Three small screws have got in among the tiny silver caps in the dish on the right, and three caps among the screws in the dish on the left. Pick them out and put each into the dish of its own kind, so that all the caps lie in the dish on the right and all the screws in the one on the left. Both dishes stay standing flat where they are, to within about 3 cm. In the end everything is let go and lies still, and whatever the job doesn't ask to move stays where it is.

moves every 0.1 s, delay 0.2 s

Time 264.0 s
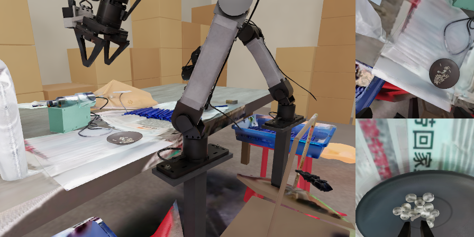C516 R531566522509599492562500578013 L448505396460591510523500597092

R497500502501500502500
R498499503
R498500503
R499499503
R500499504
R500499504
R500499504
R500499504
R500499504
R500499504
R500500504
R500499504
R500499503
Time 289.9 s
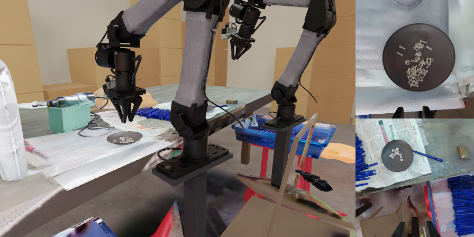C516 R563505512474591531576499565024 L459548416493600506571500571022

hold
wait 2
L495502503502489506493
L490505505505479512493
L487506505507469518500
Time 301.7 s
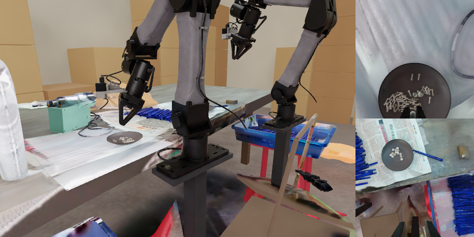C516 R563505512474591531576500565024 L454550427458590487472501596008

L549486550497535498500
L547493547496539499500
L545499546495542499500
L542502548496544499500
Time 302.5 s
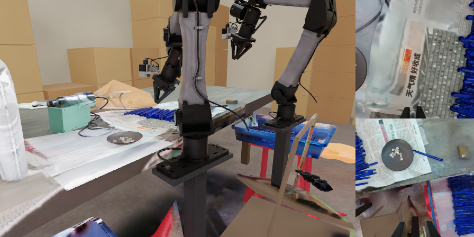C516 R563505512474591531576500565024 L482542459459588522550502586008

L547506564501551498500
L551505567502552497500
L553505568502553497500
L558506571502552497500
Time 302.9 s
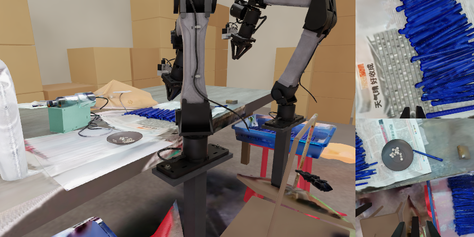C516 R563505512474591531576500565024 L493542476472588538584503554008

L562507573502552497500
L565509574502547497500
L566510572502542496500
L564517568501529496500
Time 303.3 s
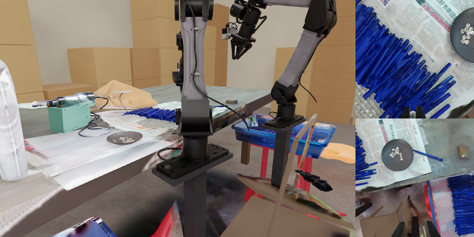C516 R563505512474591531576500565024 L508542498492588547599504511008

L562524561498519496500
L548543540495511496500
L535559521493507496500
L518561502492504496500
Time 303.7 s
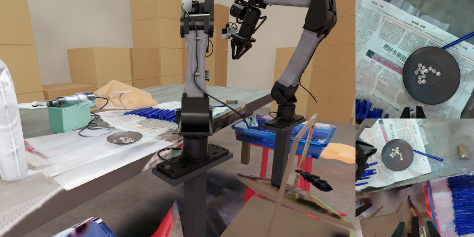C516 R563505512474591531576500565024 L525544523502584554599504489008

L510552502496502496500
L509537503499502495500
L509530503499502495500
L509527502499502495500
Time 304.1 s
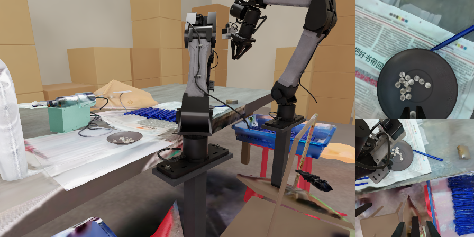C516 R563505512474591531576500565024 L528556522503587549599504486008

L509526500498502495500
L509526498497502495500
L508525498497502495500
L508526497496502495500
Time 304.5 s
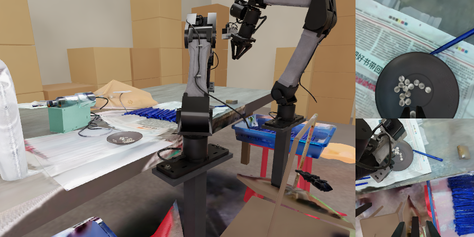C516 R563505512474591531576500565024 L528556524503586551599504487008

L508526497496502495500
L507523496496502496500
L505515497497501497500
L504504500
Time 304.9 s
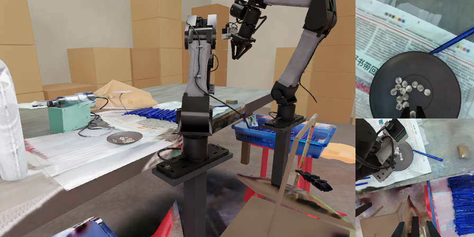C516 R563505512474591531576500565024 L529562523505588548599502485008

L502497502
L501496502
L500497502
L500497501
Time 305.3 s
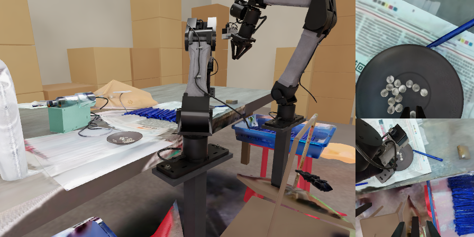C516 R563505512474591531576500565024 L530563523507588547599500485008

L500497501
L500497501
L500497501
L500497501
L499497501
L499497501
L499497501
L500497501
L500497501501500500514
L500498500501500500508
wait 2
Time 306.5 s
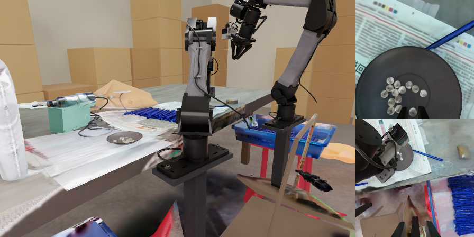C516 R563505512474591531576500565024 L530563523507588547599500485019

hold
hold
hold
L500496500
L500493500501500500500
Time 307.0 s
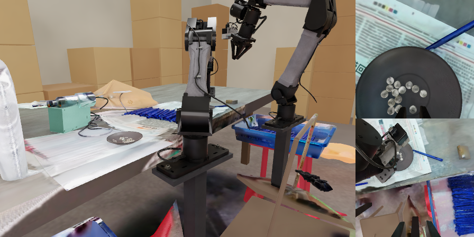C516 R563505512474591531576500565024 L530563523507588548599500485017

L500485501503500500500
L500478502504500499500
L500468503506500499500
L500459504508500499500
L494449496507500499500
L488445486505500499500
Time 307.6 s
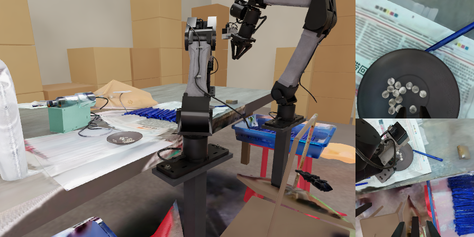C516 R563505512474591531576500565024 L531559524507586550599500485017

L471456463499497499500
L454469443494495500500
L443486428488492500500
L441495425485491500500
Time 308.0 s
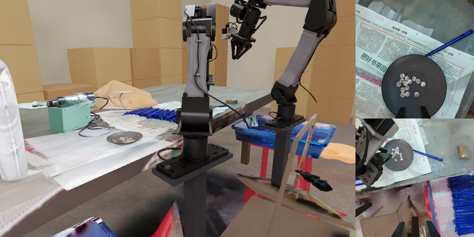C516 R563505512474591531576500565024 L524545517507584554599499488017

L445500424484490499500
L448503422482490498500
L449504420481489498500
L449504419480489498500
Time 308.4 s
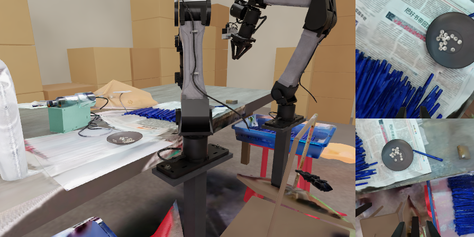C516 R563505512474591531576500565024 L504544496500590544600498503017

L451505417479489497500
L452506415478489497500
L454507413478490496500
L455508412479491496500
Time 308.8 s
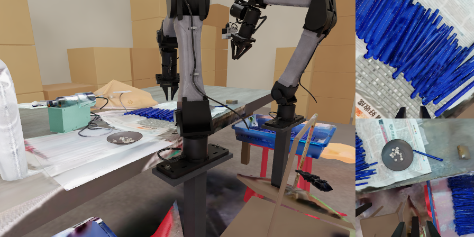C516 R563505512474591531576500565024 L485544475495595529598499521017

L456509412480493496500
L458510413481494496500
L461516417484498496500
L463521420486500496500
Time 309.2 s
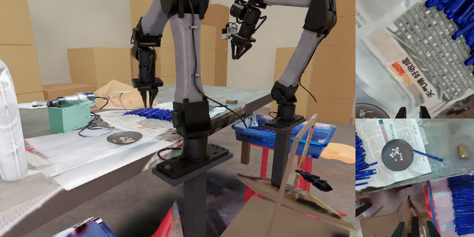C516 R563505512474591531576500565024 L466547452494599515593501536017

L473528434489504497500
L479532449493506498500
L490531470495508499500
L495529484497507500500
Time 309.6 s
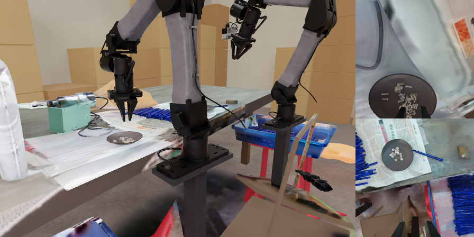C516 R563505512474591531576500565024 L454555430497600505591501542017

L498521492497506499500
L500514493497504499500
L501508492496503498500
L503507491496502498500
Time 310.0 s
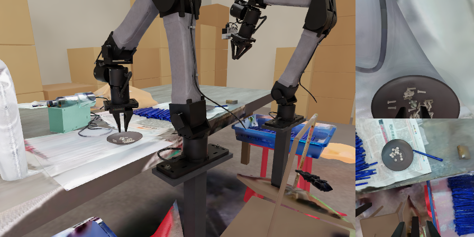C516 R563505512474591531576500565024 L452560429495600506593502537017

L505507489495501497500
L506507489495501497500
L506507490495501497500
L505505492496501497500
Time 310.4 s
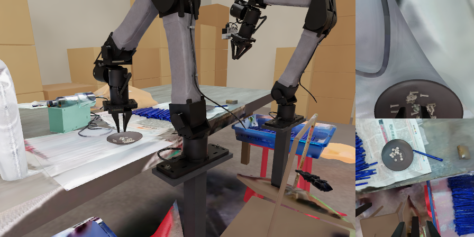C516 R563505512474591531576500565024 L451561429495600506593503537017

L503502495498500498500
L503500496
L503500497
L504500497
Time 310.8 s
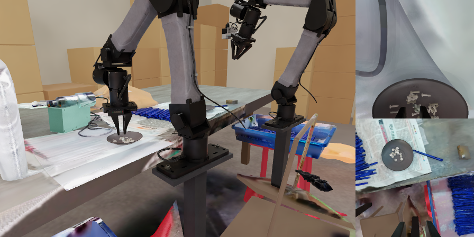C516 R563505512474591531576500565024 L451562427496600504593502536017

L503500498
L503500498
hold
hold
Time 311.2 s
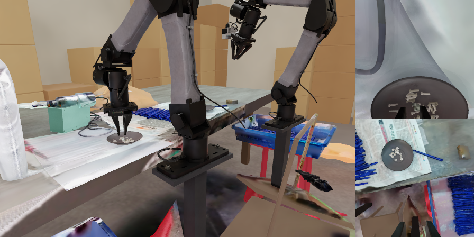C516 R563505512474591531576500565024 L452562427497600503593502536017

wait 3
L500501500500494499500
L500502498500488499500
L501504498499489498500
L501506498499492498500
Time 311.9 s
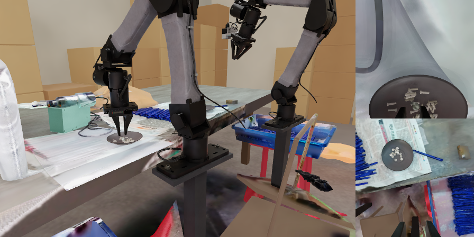C516 R563505512474591531576500565024 L452562426497600503592501538017

L502507499498495498500
L502508499498496497500
L502507499498497498500
L502506499498498498500
